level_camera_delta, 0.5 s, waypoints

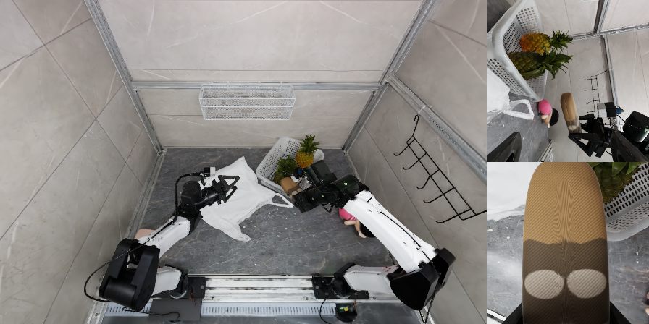R 231 678 381, -18 91 36, 88 -1 47, 59. L -29 657 443, 84 6 54, 14 -98 -10, 77. Camera 897, 0 76 65, 100 -1 0

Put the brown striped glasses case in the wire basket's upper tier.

R379485547522492517459 L502493500503501499499
